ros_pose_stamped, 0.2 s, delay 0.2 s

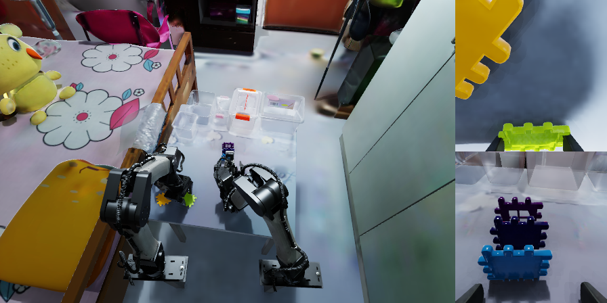R 424 -11 18, 95 -3 -32, -2 -100 4, 81. L 257 160 16, -10 -28 -96, 94 -34 1, 48. Camera -124 -16 934, 55 2 -83, 4 -100 0
right_pose: {position: {x: 0.4240, y: -0.0110, z: 0.0181}, orientation: {x: 0.814, y: 0.003, z: 0.581, w: 0.020}}
right_gripper: {position: 0.0810}
left_pose: {position: {x: 0.2575, y: 0.1601, z: 0.0160}, orientation: {x: 0.811, y: 0.566, z: -0.120, w: 0.088}}
left_gripper: {position: 0.0483}

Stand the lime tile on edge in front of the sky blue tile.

right_pose: {position: {x: 0.3889, y: -0.0129, z: 0.0676}, orientation: {x: 0.850, y: -0.033, z: 0.526, w: -0.001}}
right_gripper: {position: 0.0816}
left_pose: {position: {x: 0.2627, y: 0.1597, z: 0.0269}, orientation: {x: 0.809, y: 0.568, z: -0.121, w: 0.087}}
left_gripper: {position: 0.0390}
